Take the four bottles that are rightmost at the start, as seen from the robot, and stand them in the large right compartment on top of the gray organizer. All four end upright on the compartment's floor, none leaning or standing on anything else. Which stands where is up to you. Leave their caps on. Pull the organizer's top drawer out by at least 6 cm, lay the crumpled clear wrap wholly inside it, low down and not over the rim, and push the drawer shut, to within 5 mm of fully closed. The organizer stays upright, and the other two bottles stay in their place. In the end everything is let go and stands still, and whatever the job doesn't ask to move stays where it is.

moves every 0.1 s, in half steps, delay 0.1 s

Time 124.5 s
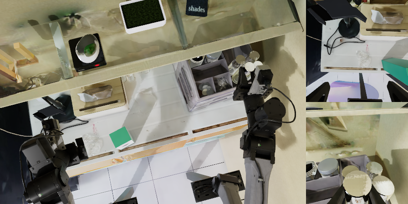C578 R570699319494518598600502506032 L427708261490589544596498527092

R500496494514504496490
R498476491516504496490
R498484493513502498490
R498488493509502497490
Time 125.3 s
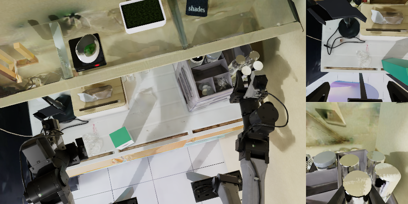C578 R570704319495514599600501505031 L427708261490589544596498527092

R496504501
R496504499
R496504501
R496504501
R498504499
R498504499
R496504501
R494504500
R496504501
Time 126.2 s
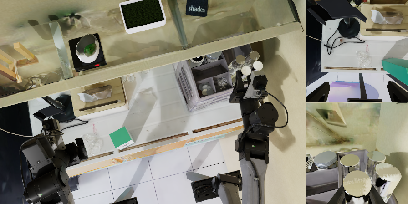C578 R570704319495514599600501505031 L427708261490589544596498527092

hold
hold
hold
R502504501498502499514
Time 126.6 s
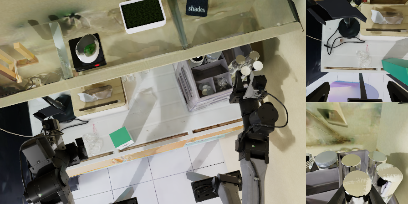C578 R570704319494514599600500506031 L427708261490589544596498527092

R502502501498502499509
R502502501498502499505
hold
R502496501
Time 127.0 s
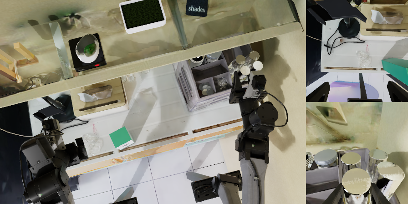C578 R570705319494516599600500506040 L427708261490589544596498527092

R502494501
R502494501
R500496473500498500500
R499498448498496501500
R498502422499494502500
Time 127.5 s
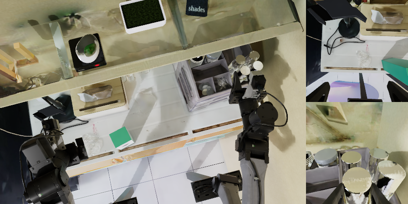C578 R570705318494516598600500507040 L427708261490589544596498527092

R496512409499490502500
R490546414502482501500
R485572425502474501500
R482568449501474502500
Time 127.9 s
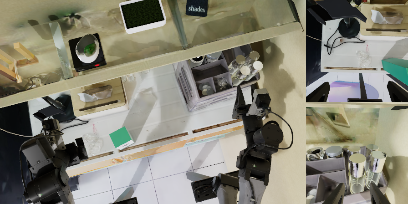C578 R571704304492512599600499508040 L427708261490589544596498527092

R475564464506472502500
R470560468513470500500
R475554472513476498500
R478554477515478500500
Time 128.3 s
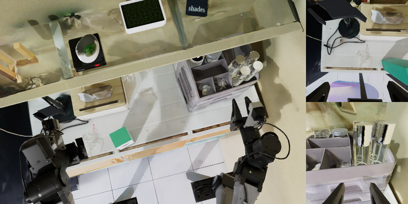C578 R569718298483513598598502517040 L427708261490589544596498527092

R477550485519478499500
R483552487516482501500
R483554487516482501494
R485542487518484501494
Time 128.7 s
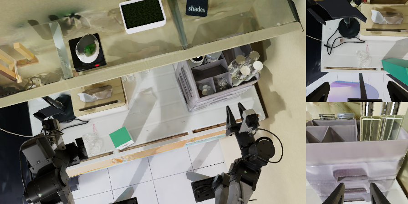C578 R567729296475510596597502525039 L427708261490589544596498527092

R485544487516484501500
R488530490514488502500
R487512502515492500500
R488502511515494500500
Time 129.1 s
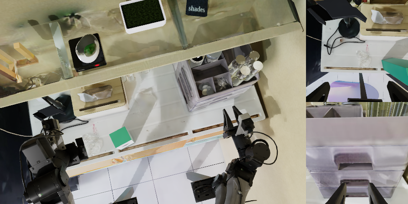C578 R566738296470506595595502530035 L427708261490589544596498527092

R489504516512498501500
R492506514510500503500
R496498505510504503500
R500492506510504501500
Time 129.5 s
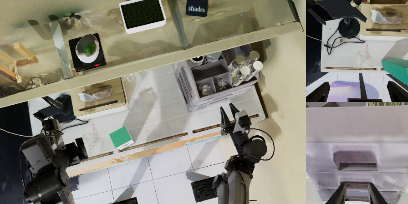C578 R564741299467505594594501533035 L427708261490589544596498527092

R498494508508504502500
R497502510505504504500
R497500512505504504500
R500496508506504502500
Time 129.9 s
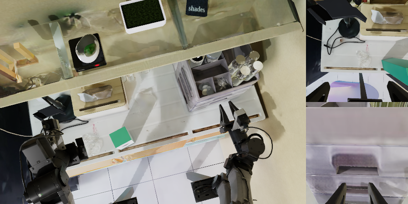C578 R563741301467503594594499533035 L427708261490589544596498527092

R501496504505504504500
R502492501505504504500
R502494499503504503500
R503496497
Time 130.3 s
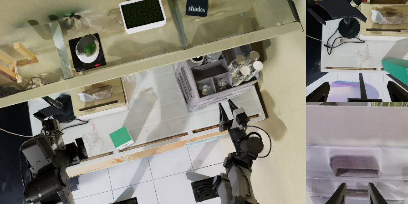C578 R563741303467502595595498533035 L427708261490589544596498527092

R501496496
R501496496
R501496496
R499498496
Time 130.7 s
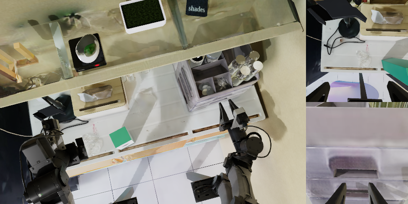C578 R564740303468501595595499532035 L427708261490589544596498527092

R499500496
R499502496
hold
hold
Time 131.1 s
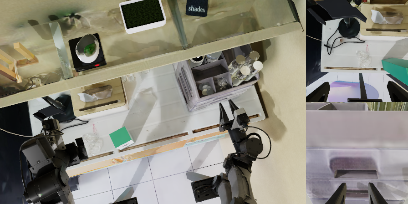C578 R563740302469500595595500531035 L427708261490589544596498527092

hold
hold
R496500507502500501500
R494496515
R494498513
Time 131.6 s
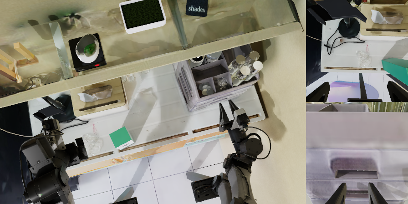C578 R563740302469500595595500531035 L427708261490589544596498527092

R497496516
R501492519
R500494523
R501490523
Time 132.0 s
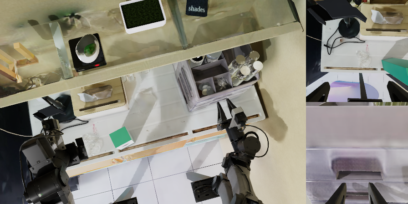C578 R562741303468501595595501532035 L427708261490589544596498527092

R501486525
R502482528504502499500
R503480524
R506476521507502498500
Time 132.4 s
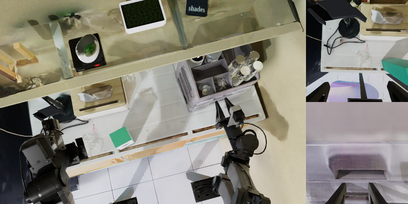C578 R561743305468503595595502532035 L427708261490589544596498527092

R506478516507500498500
R506480516
R504480516
R504478514
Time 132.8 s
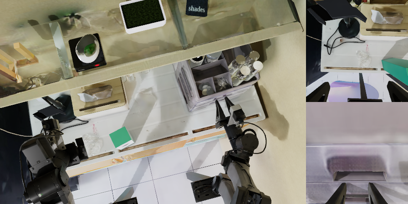C578 R561743306469502595595502531035 L427708261490589544596498527092

R503480511
R502486507
R502488507
R502488507
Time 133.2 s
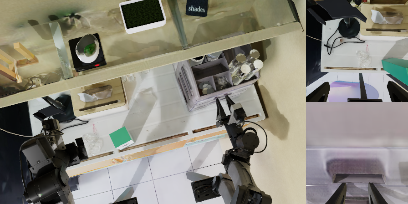C578 R561741307469501595595501531035 L427708261490589544596498527092

R501496502
R499508496
R499508496
R499508496
R496510499496500499513
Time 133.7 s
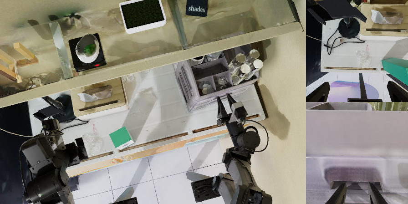C578 R562739308469499595595500531035 L427708261490589544596498527092

R494510505496500499513
R495510503496500499531
R495510503496500501525
R499508502498502499513
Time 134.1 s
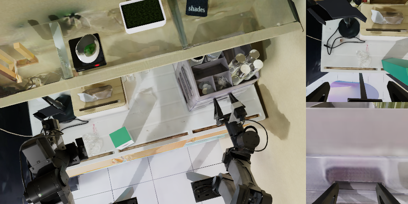C578 R561739308468500595595500532061 L427708261490589544596498527092

R498508501498500499507
R496508501498500499507
R496508501498500499507
R495514494492496500507
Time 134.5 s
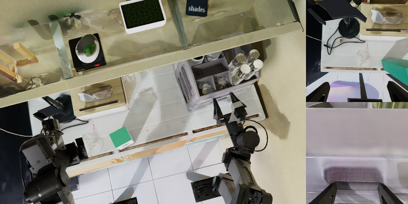C578 R561739308469499595595500531064 L427708261490589544596498527092

R493520489488494499507
R495522482485494500507
R498524479482494499507
R498524470479494500507
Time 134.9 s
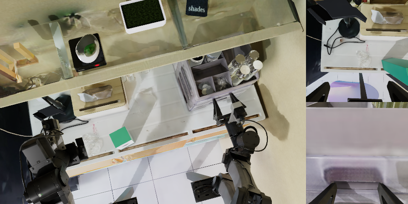C578 R561739308469501595595499531064 L427708261490589544596498527092

R498524466477492500507
R499524460477492500507
R498524458479490502506
R498524456479490502506
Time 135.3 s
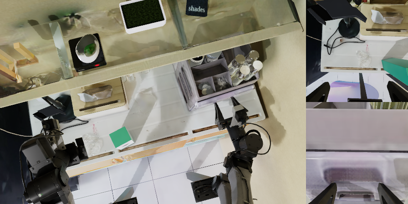C578 R563740303470507595595499530064 L427708261490589544596498527092

R497522455479490502506
R497520453480490503506
R498520451480490503506
R496518449482490503506
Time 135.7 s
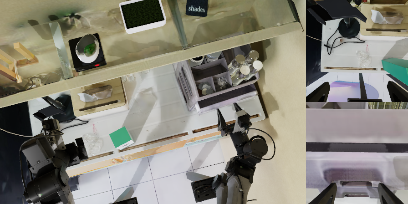C578 R565740297470511595595499530064 L427708261490589544596498527092

R496518449484490504506
R494516448486490504506
R494514448488490505506
R494512450490490505506
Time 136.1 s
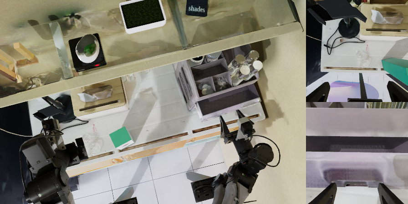C578 R567740290470515594595499530065 L427708261490589544596498527092

R493510452492490506506
R492506458493490504506
R491504460494490505506
R490506464494492507506
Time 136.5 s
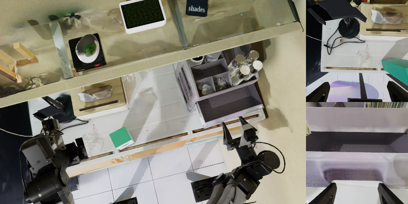C578 R569740284470516594595499531065 L427708261490589544596498527092

R491506466496492507506
R489506474496494507506
R488504476496494507506
R490504478498496508506
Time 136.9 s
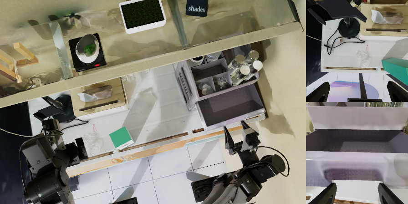C578 R570740281469518594595499531065 L427708261490589544596498527092

R491502481498496508506
R492500483498496508506
R495502488499498504506
R498502493498500501500
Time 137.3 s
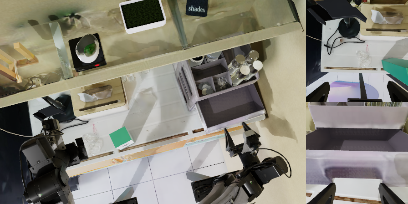C578 R571740279470519593595499531069 L427708261490589544596498527092

R493498494
R493498496
R493498496
R493496494
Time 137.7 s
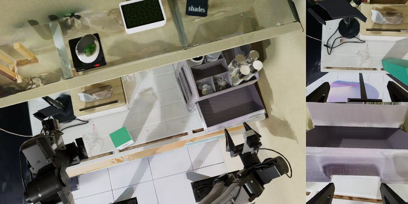C578 R571740279470520594595498531071 L427708261490589544596498527092

R493496494
R493496494
R491496495
R493498496
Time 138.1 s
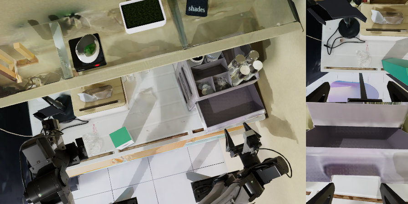C578 R571740279470520593595498531071 L427708261490589544596498527092

R495496496
R496496499
R496494499
R496496499
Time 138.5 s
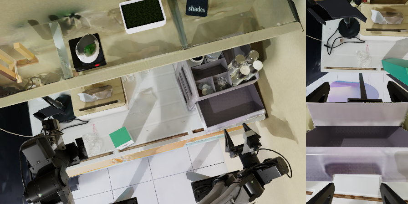C578 R571740278470520593595500531071 L427708261490589544596498527092

hold
hold
hold
hold
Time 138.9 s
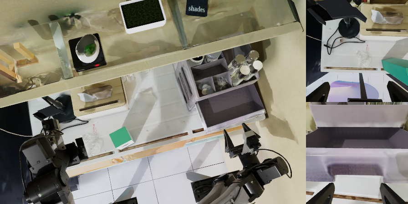C578 R570740278469519593595500532071 L427708261490589544596498527092

R503480488497506497500 L491474503511498505500
R507458475493512496500 L481446509524494511500
R507428477487514496500 L475424507531492515500
R496420484483512501500 L471404506538492520500
R469432512474500505506 L470392502543490523500
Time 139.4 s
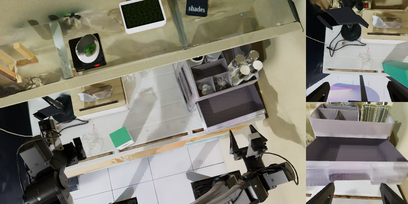C578 R573728276477521595597493525071 L425704262486586549596499529092

R457448533465496504506 L471388498545490526500
R450470550461492505510 L475388495543490525500
R472482560463502499508 L475386493543490525500
R496498562468512497500 L479402494537492523500
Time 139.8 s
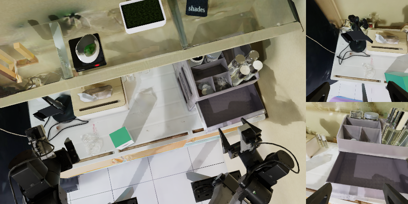C578 R559716279462532587591494542081 L421690260475574562594503534092

R490502553473514494506 L482404490535492523500
R477498543478512491506 L485402487535492523500
R462490537482508490500 L486398485535492523500
R455490524488508490500 L489394480536492525500
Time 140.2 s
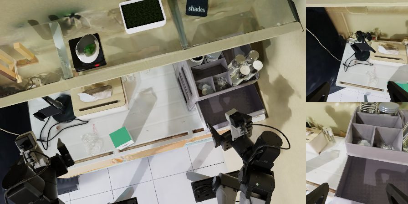C578 R550716284457546577587499549089 L419679258467563570592506539092

R454494514492512493500 L492394477536492525500
R451496504495514494500 L493394475536492525500
R450490500499516498500 L495400474534492525500
R451486498502520499500 L497406474531492524500
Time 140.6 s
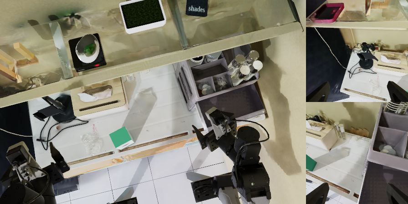C578 R537716282452553570582499557089 L418668254458550576590508544092

R453486497506522502500 L499412475529494523500
R452484498507524504500 L499416475527492523500
R451480502509524505500 L500422473527492523500
R446478505508524507500 L504424474525494520500
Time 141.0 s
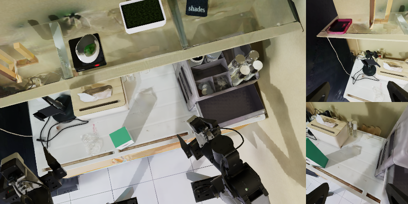C578 R524717275449557565578499562089 L418659250453540578587510547092

R441476508508524509500 L504422474525494522500
R435476508510524509500 L504422474525494522500
R434474505509524511500 L505424476525494522500
R430472502511522512500 L502438480520494516500
